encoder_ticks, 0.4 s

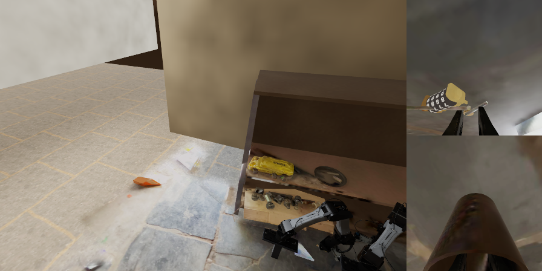R joints -28 111 38 -18 0 -98, 213 -332 88, -1 1 -100, 94 -34 -1, 26. L joints -65 142 74 -31 -13 55, 175 -69 21, 14 24 -96, -85 53 1, 19. Camera -866 368 1417, 78 35 -53, 41 -91 0
1728,3314,2481,1848,2044,930,26,1303,3669,2887,1700,1902,2678,19

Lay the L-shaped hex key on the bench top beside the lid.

1728,3314,2481,1848,2044,930,26,1302,3671,2887,1709,1903,2677,18
